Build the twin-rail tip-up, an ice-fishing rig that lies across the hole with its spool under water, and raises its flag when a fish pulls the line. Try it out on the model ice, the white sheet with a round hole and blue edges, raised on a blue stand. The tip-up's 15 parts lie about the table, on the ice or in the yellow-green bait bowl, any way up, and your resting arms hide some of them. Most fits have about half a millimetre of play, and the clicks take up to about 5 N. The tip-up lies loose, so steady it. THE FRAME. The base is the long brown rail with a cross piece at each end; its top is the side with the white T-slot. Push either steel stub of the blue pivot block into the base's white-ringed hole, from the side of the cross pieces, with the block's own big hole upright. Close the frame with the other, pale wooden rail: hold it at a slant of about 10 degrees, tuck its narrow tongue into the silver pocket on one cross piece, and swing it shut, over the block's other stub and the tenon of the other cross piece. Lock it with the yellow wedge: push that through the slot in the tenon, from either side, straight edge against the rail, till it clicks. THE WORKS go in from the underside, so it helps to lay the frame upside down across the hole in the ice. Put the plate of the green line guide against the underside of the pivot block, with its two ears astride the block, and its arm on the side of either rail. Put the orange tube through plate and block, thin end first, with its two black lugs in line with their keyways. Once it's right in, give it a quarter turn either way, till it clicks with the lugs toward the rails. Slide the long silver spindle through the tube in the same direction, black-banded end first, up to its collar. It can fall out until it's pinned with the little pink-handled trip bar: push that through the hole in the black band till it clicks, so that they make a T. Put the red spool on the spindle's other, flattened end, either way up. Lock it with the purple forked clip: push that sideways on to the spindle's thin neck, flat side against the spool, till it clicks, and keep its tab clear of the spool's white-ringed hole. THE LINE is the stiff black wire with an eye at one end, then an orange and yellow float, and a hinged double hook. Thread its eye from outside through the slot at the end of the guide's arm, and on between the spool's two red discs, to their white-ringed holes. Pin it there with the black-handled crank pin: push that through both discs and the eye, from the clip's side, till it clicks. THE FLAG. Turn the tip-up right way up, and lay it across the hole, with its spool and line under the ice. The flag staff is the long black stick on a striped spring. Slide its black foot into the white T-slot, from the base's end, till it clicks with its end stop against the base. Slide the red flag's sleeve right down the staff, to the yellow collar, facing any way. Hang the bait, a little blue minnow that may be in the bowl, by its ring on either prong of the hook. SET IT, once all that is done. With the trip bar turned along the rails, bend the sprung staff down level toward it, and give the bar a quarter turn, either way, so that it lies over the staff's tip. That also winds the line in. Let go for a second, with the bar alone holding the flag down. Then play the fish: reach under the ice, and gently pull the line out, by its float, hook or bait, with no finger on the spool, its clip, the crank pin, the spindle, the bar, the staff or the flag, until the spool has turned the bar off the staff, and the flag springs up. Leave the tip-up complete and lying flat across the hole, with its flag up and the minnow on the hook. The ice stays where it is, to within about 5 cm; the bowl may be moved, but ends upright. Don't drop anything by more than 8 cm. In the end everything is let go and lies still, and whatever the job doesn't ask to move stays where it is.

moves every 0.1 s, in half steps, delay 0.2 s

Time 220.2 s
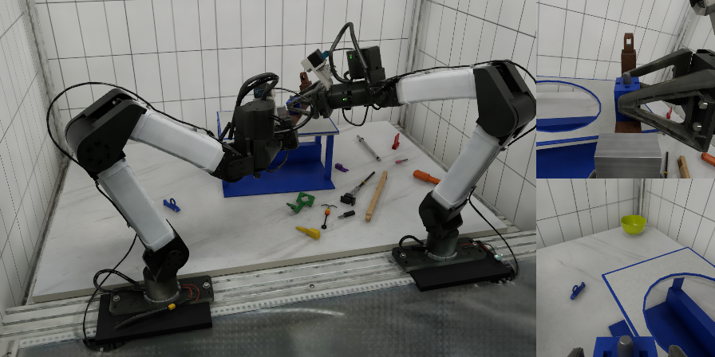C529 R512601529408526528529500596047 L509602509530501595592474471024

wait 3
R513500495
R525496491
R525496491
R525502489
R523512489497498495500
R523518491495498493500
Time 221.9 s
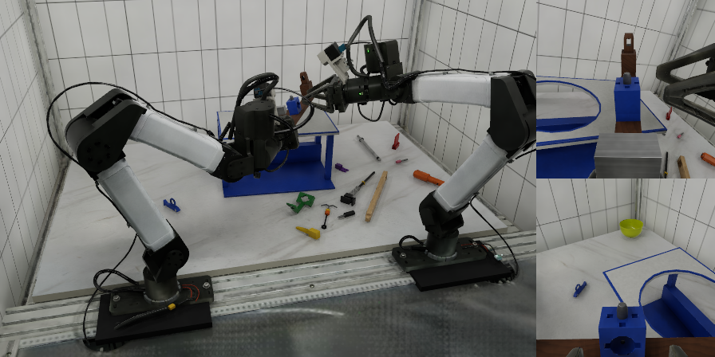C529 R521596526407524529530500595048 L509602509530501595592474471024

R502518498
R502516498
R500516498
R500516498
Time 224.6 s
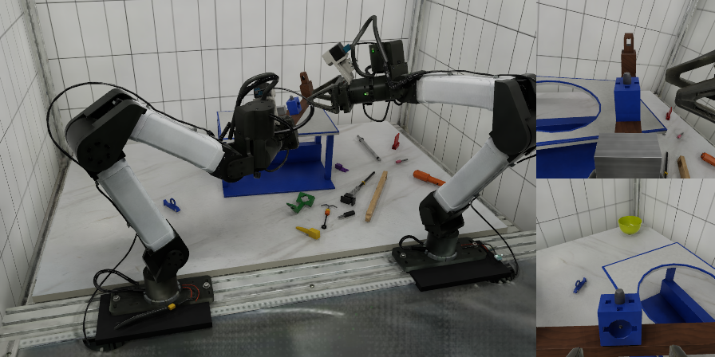C529 R525595526408525531532501595048 L509602509530501595592474471024

R539578511462530479500
R544582516458536478500
R547580517458540478500
R547578517458542476500
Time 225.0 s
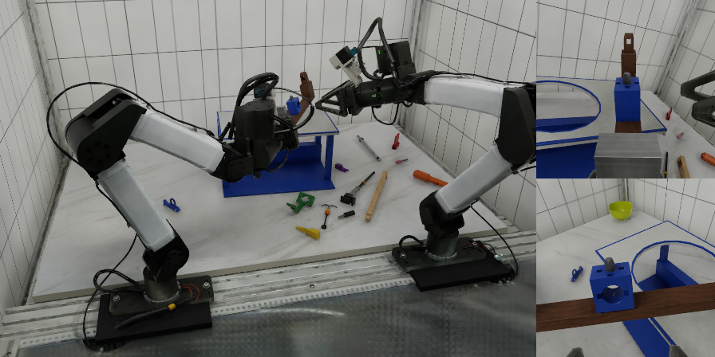C529 R530600525412532535540509591048 L509602509530501595592474471024

R550578515458542476500
R552578514458542476500
R552574514460542477500
R552572514460542477500
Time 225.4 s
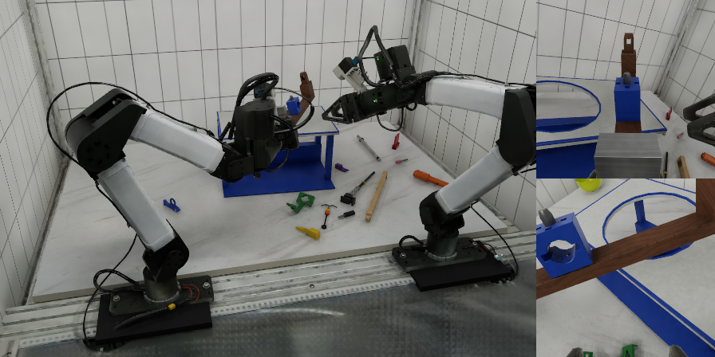C529 R536609527423547542556521580048 L509602509530501595592474471024

R552570514460542477500
R552568514460542477500
R552562514462542477500
R552556514464542480496
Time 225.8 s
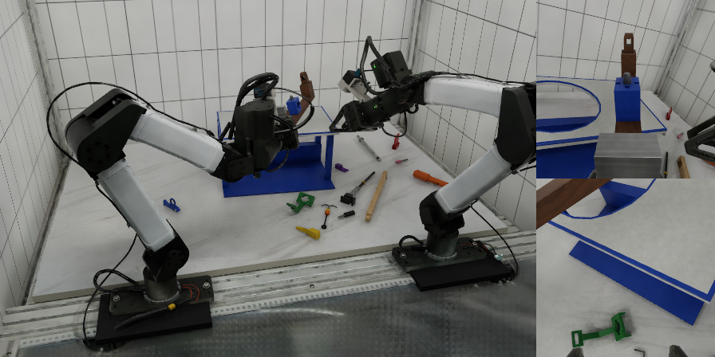C529 R542618528436562545572528564048 L509602509530501595592474471024

R552554514466542480500
R553554512464542478500
R553552512464540478500
R553552512464540478500
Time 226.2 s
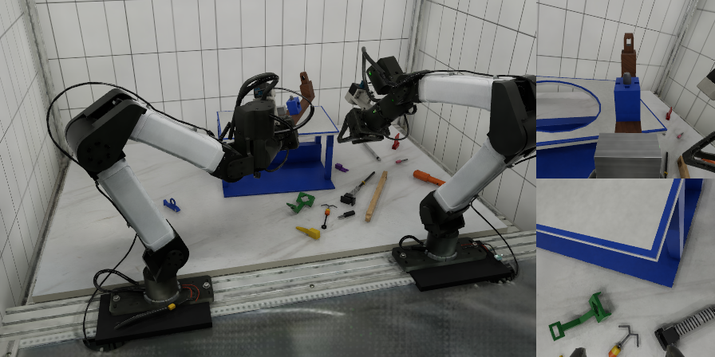C529 R549628530452576543586531541044 L509602509530501595592474471024

R554552508464540478500
R552554506464538478500
R552552504464538478500
R554552504464538478500
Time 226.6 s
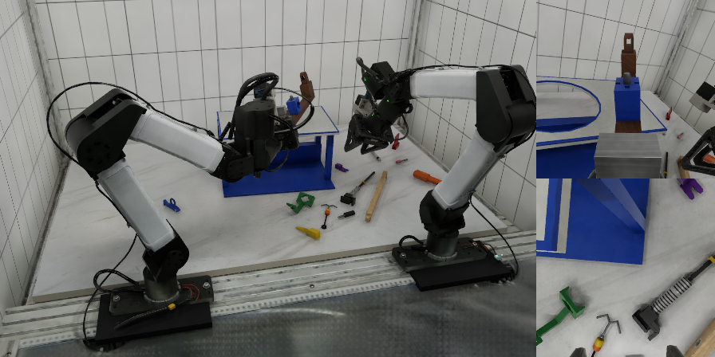C529 R555636532466587535594529519044 L509602509530501595592474471024

R555552502464538476500
R553550500464538476500
R554550498464538476500
R552546497464536478500
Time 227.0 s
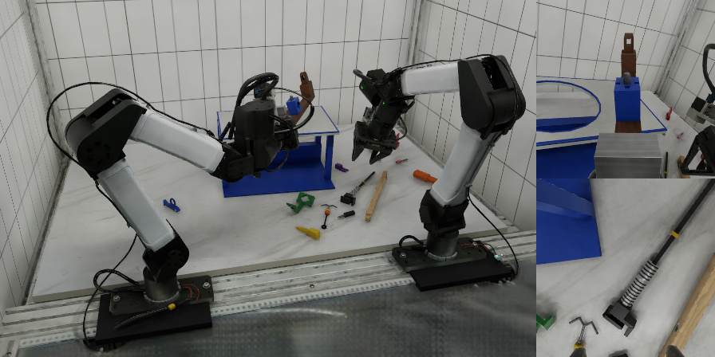C529 R561643533477594526597524499044 L509602509530501595592474471024

R550542497468532478500
R543534493474524480500
R537526492477520483500
R533522491479516483500
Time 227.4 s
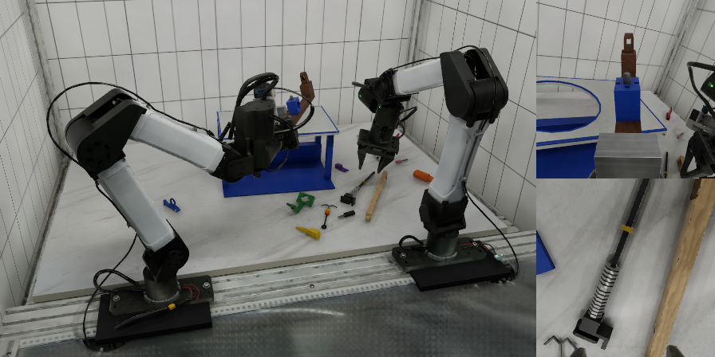C529 R567651535488598514596515477044 L509602509530501595592474471024

R530520492479514483500
R527518490481512483500
R527518488481510485500
R529516488483510486500
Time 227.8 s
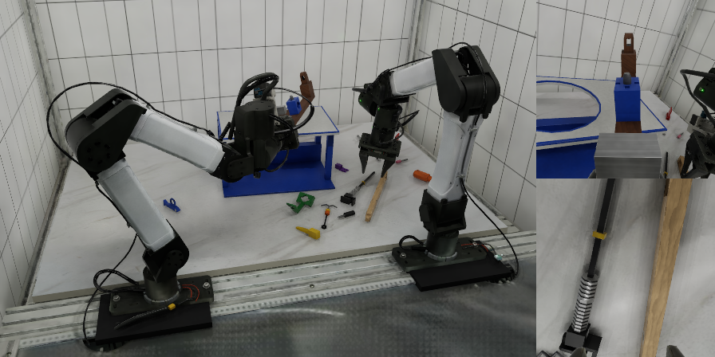C529 R569653535492599508595510470044 L509602509530501595592474471024

R529516490483512486500
R525514487485508486500
R521508488487504487500
R520506486489502487500
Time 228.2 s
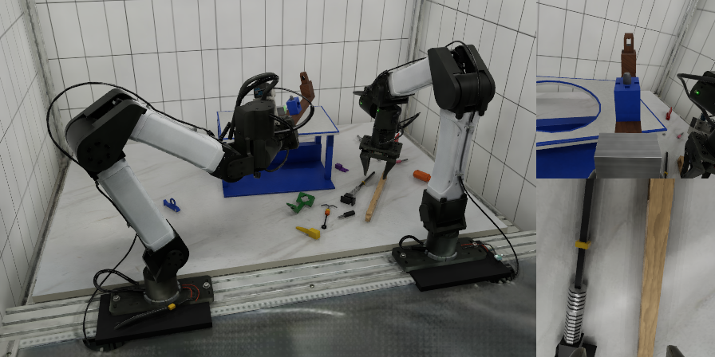C529 R570655536494600504593507464044 L509602509530501595592474471024

R517504487490500490500
R517506487490500490500
R518506486490500490500
R518506486490500490500
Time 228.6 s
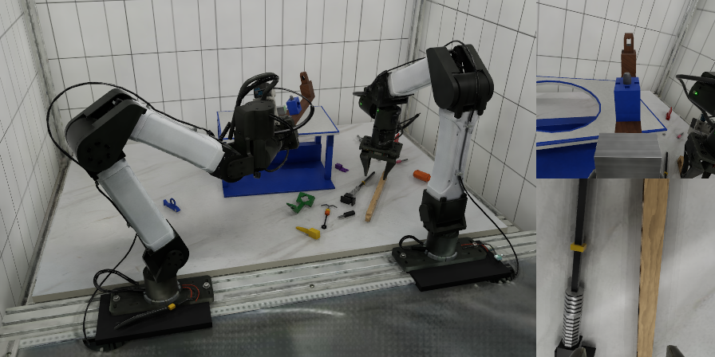C529 R571655536494600504593507464044 L509602509530501595592474471024

R518506486490500490500
R518506486490500490500
R517506487490500490500
R515504489490500490500
R510502492494500492500
R508500494495500495500
R505500495
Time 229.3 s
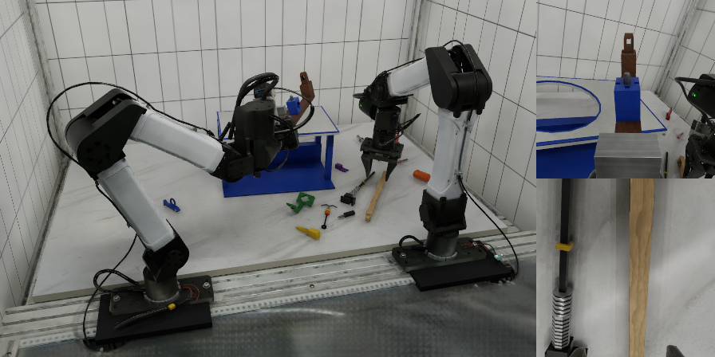C529 R572656535497600501593503463044 L509602509530501595592474471024

R505500495
R505500495
R505500495
R505500497
R505500495
R505500497
R505500497
R505500497
R505500497
R505500495
R505502497
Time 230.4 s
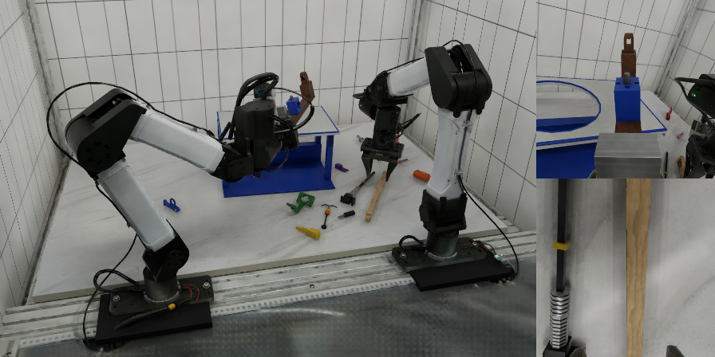C529 R572656535497600501593503463044 L509602509530501595592474471024

R503502497
hold
hold
hold
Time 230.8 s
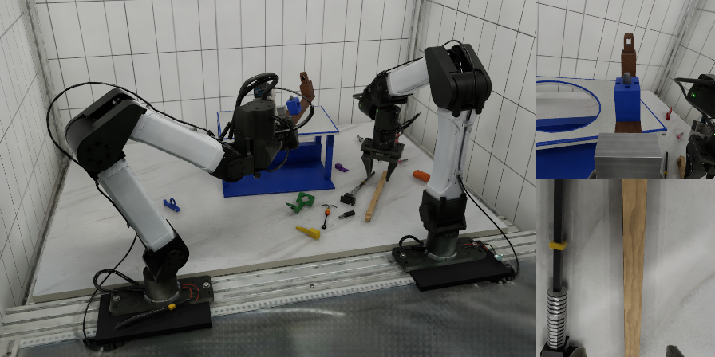C529 R573656535499600500593501463044 L509602509530501595592474471024

R505520495
R506536493
R508544494
R506546493
R502540500
R502530502
R502528502
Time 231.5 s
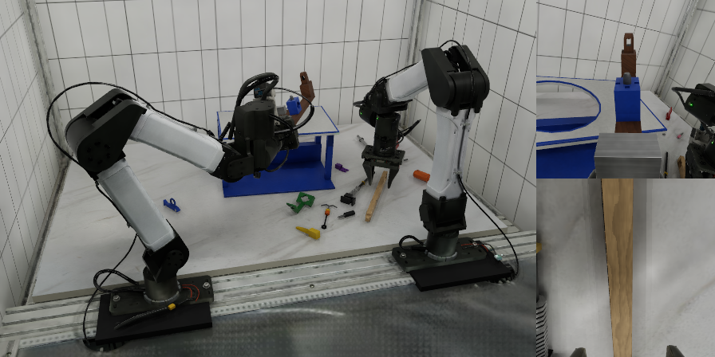C529 R573661533499600498593500463044 L509602509530501595592474471024

R502526500
R500528498
R501526496
R501526494
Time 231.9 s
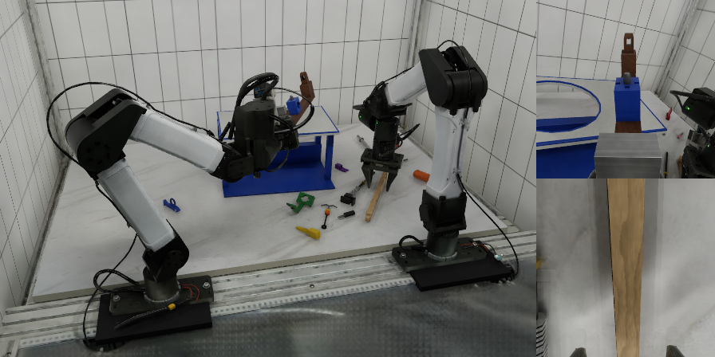C529 R573664534499600499593501462044 L509602509530501595592474471024

R503526497
R503522497
R501518494
R501514494
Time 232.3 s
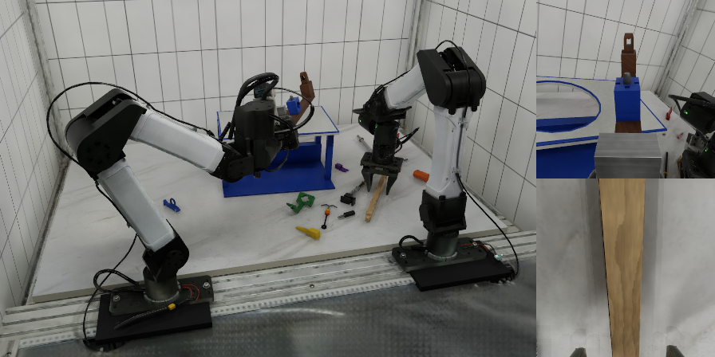C529 R573666534499600499593500462044 L509602509530501595592474471024

R503512495
R504510493
R504510493
R504510493
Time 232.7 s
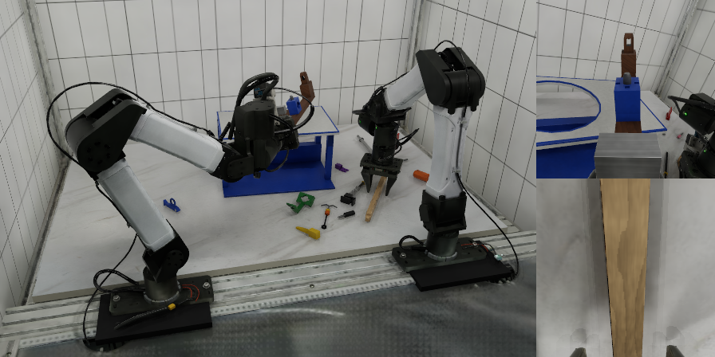C529 R573667534499600499593501462044 L509602509530501595592474471024

R504510493
R504510493
R502510492
R501506496
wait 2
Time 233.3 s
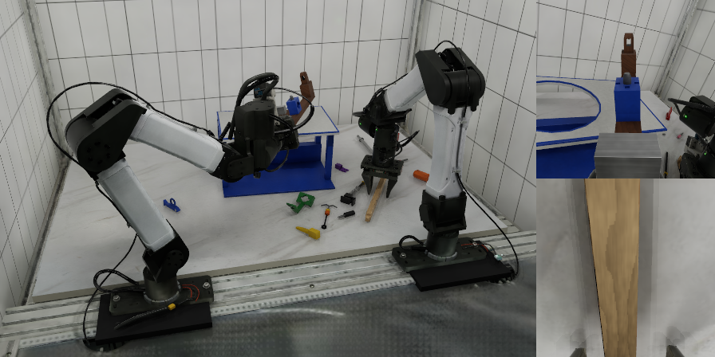C529 R574668533499600498593500462044 L509602509530501595592474471024

R500500500500500500460
R500500498500500500460
R500500498500500500478
R500500498500500500489
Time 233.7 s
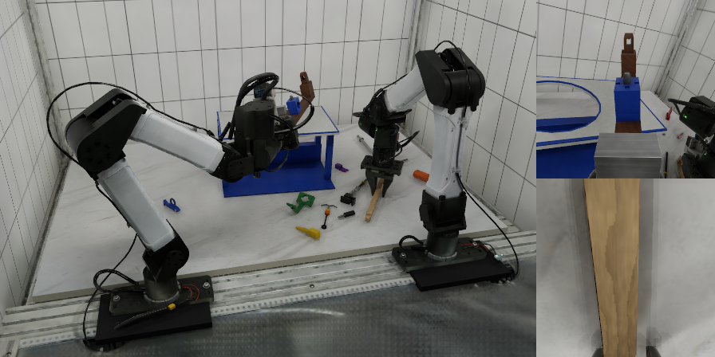C529 R574668533499600499593500462012 L509602509530501595592474471024

R500500498500500500489
R500500498500500500489
R500476500
R500454500
R487424511503498505490
R474396525510498510490
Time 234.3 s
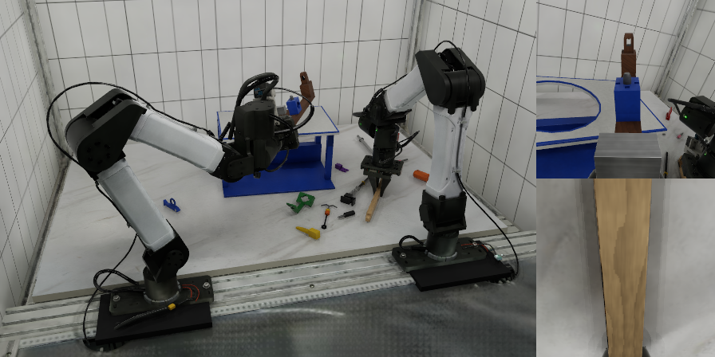C529 R574668533500600497593499462012 L509602509530501595592474471024

R453376535516496520490
R438368531517494526490
R430366521514492530490
R421364513513490534490
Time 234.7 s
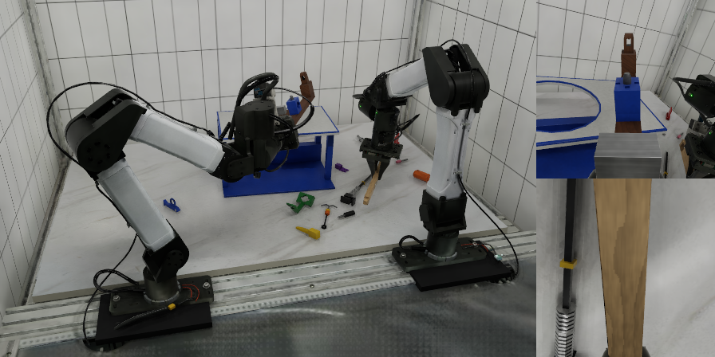C529 R570653540495600506593507463012 L509602509530501595592474471024

R422360501513490536490
R424356491513490536490
R425358489514490540490
R424362493517492543490
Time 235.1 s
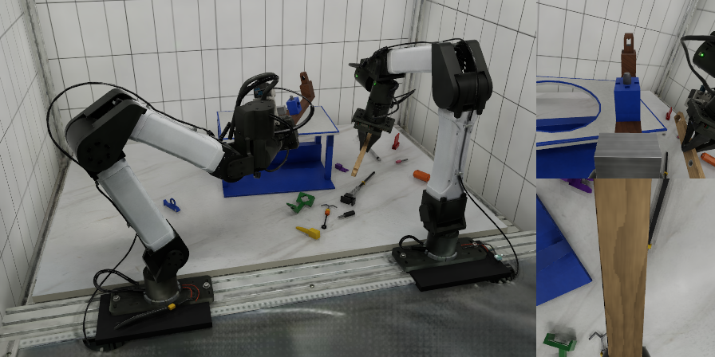C529 R560634544481597513592522468012 L509602509530501595592474471024

R423376503520494548490
R422386511522496550490
R420384519525496553490
R416374526530494558490
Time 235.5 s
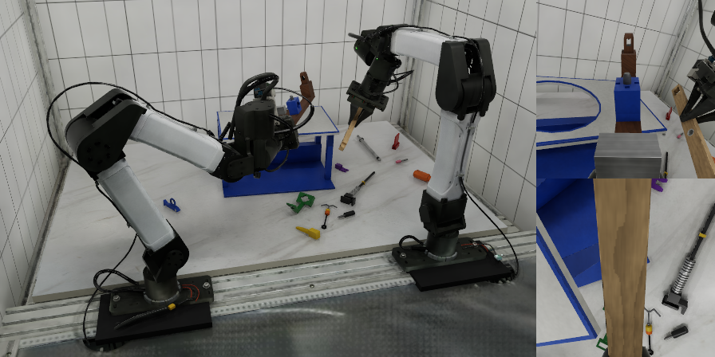C529 R552619545464591520587540472012 L509602509530501595592474471024

R414360526534492559490
R417348522537490562490
R419336513537488562490
R438366504532488548490
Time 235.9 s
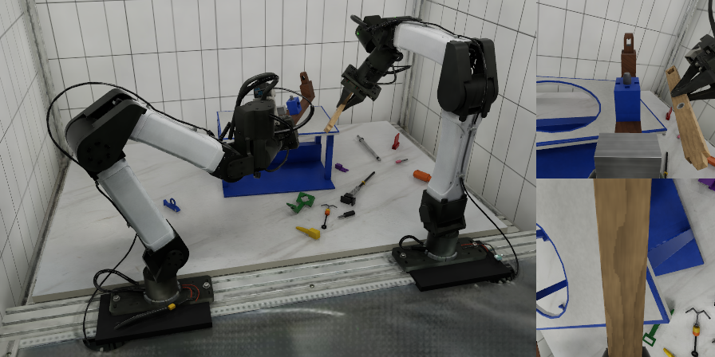C529 R544609549449582527578557475012 L509602509530501595592474471024

R438362501532486548490
R437358496534482551490
R430344492537480555490
R443364489533482546490
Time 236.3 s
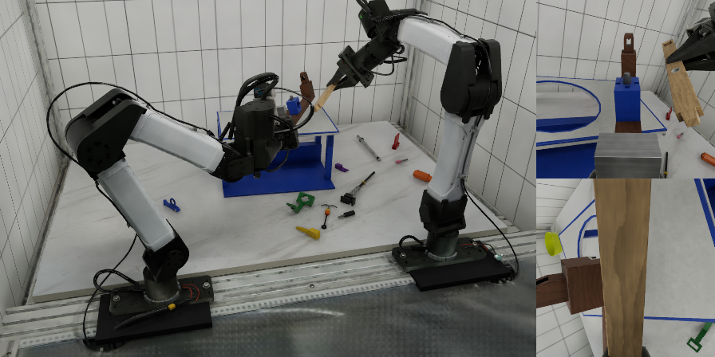C529 R536595551433566533565574483012 L509602509530501595592474471024

R433392487531480544490
R424420491529480545490
R415446487525478545490
R417462486521478544490
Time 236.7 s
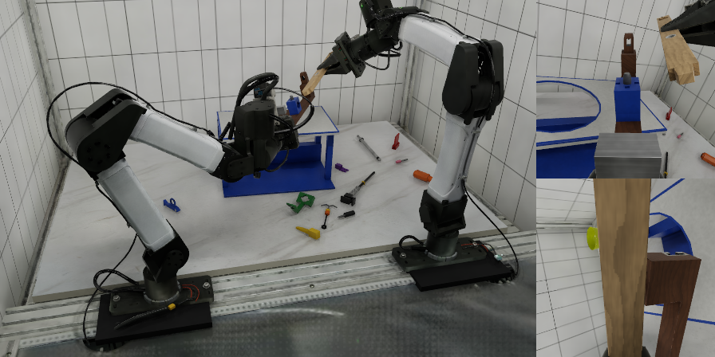C529 R529587552421551535552585493012 L509602509530501595592474471024

R437448488522482538490
R446440484525484534490
R453438481526486532490
R455446473522484530490
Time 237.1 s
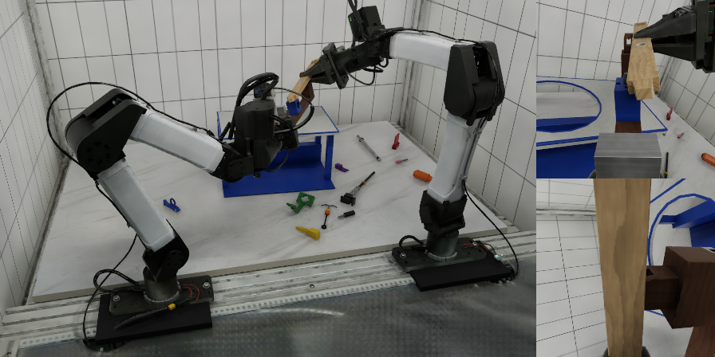C529 R520591551415542531543590496012 L509602509529501596592474472024

R462452469519484525490 L507500497
R468454468518486520490 L509498496500506500490
R473456467516486518490 L511498496500508500490
R475460466515486516490 L512498494500508498490
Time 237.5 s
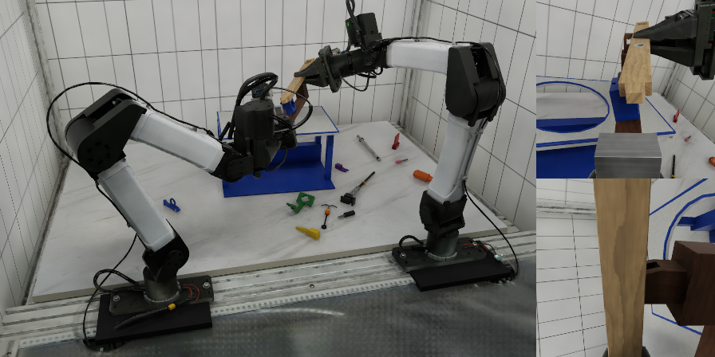C529 R517592551412535532537593499012 L507603510526501597593474475024

R477464466515488516490 L512496494502508498490
R477468466513488513490 L512496494502508498490
R478468468511488513490 L513494495502508498490
R481466475512490511490 L513494495502508498490
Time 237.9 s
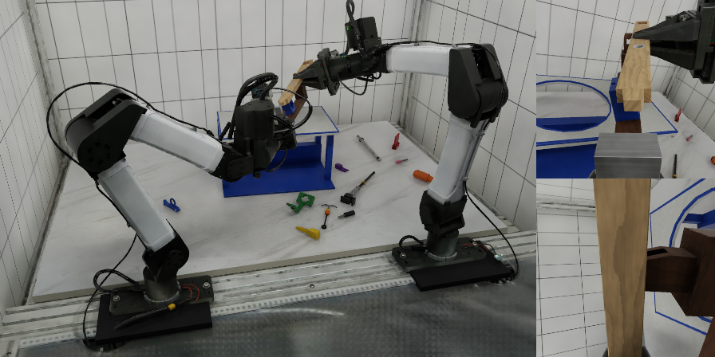C529 R515593549411532531534594502012 L507603510526502597593474476024

R482466478510490510490 L513494495502508498490
R482466478510490510490 L513494495502508498490
R482466478510490508490 L513494495502508498490
R482466478510490508490 L513494495502508498490
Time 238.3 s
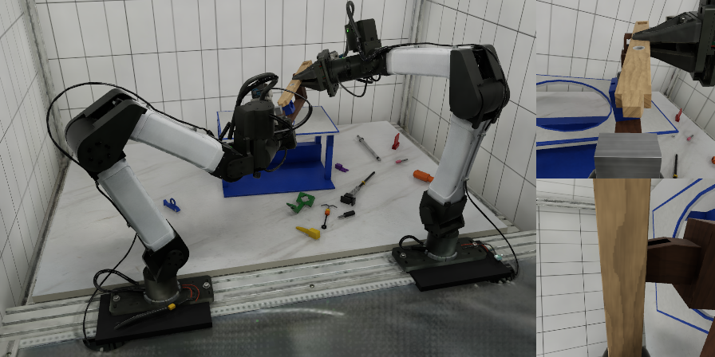C529 R515593548410531531534594502012 L507603510525502597594474476024

R482466478510490508490 L513494495502508498490
R484466478510490508490 L513494495502508498490
R484466478510490508490 L513494495502508498490
R486468480510490508490 L513494495502508498490
R486470480508490508490 L513496495502508498490
R486470480508490508490 L512496494502508498490
R486472480508490508490 L512498494500508500490
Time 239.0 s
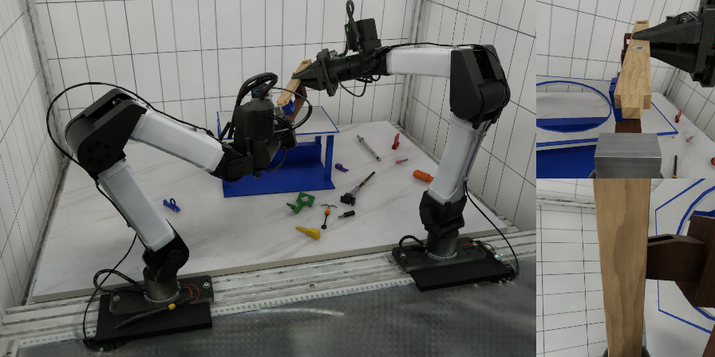C529 R515592548410531531533594503012 L507603510525501597593474476024

R486474480508490508490 L512498494500508500490
R486474480506490508490 L512498494500508500490
R487474483506492508490 L512500494500508500490
R487474483506492508490 L512498494500508500490
R486474482506492508490 L512498494500508500490
R486474480508490508490 L512498494500508500490
R486474480508490508490 L512498494500508500490
R487474483508490508490 L512498494500508500490
R487474483506490508490 L512498494500508500490
R487474483506490508490 L512498494500508500490
R486474480506490508490 L512500494500508500490
R486474482506490508490 L511500496500508500490
R486476482506490508490 L511500496500506500490
R486476482506490508490 L511500496500506500490
R486476482506490508490 L511500496500506500490
R486476482506490508490 L511500496500506500490
R486476482506490508490 L511500496500506500490
R487476483507490506490 L511500496500506500490
R489478485507492506490 L511500496500506500490
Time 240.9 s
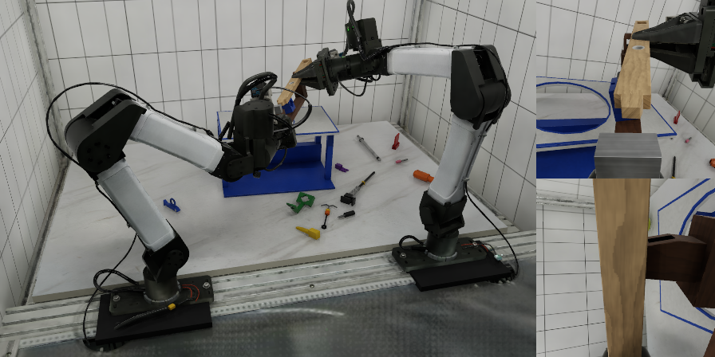C529 R514591548410530531532595504012 L507602510526501597593473475024

R489482485505492505490 L509502496500506502490
R489482485505492505490 L509500496500506502490
R491482486505492505490 L509500496
R500484498505498503490 L470502514500482500490
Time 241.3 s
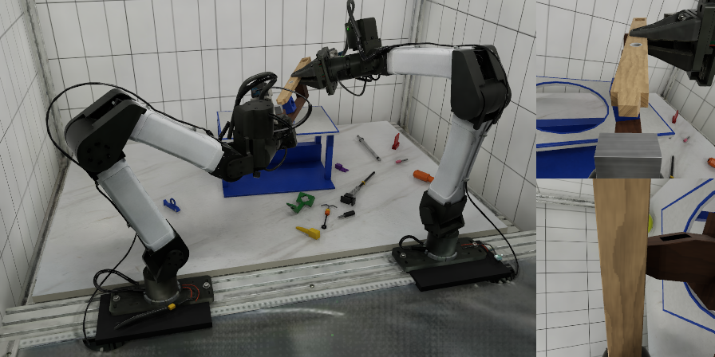C529 R513590547409529530532595505012 L510602508532501595591473470024

R505486505505502503490 L446502529500466500490
R506486508505502503490 L435502533500460500490
R506486508505502503490 L433504534498458502490
R507486506505502503490 L432506536498456502490
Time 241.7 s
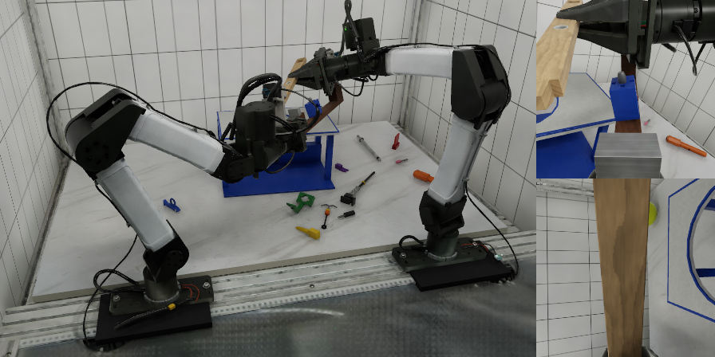C529 R512590545408528527531595506012 L518602504547500588585473454024

R506488508 L431508536498456502490
R506488508 L431508536498456502490
R507486506 L431508536498456502490
R507488506 L431506536498456502490
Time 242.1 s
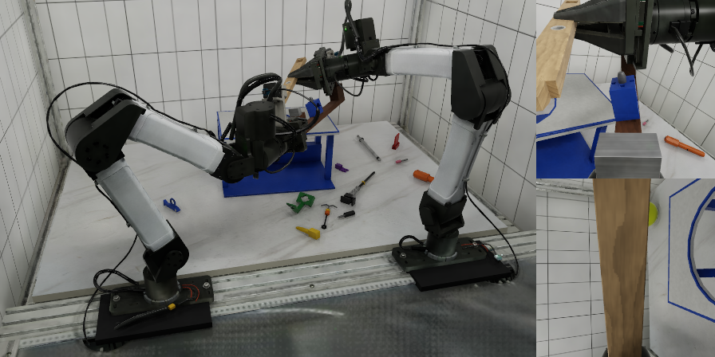C529 R512590545408528527531595506012 L518602504548500588585473454024

R507488506 L430508538498456502490
R507488506 L432508536498456502490
R506486508 L433506534498458502490
R507486506 L435506533498458502490
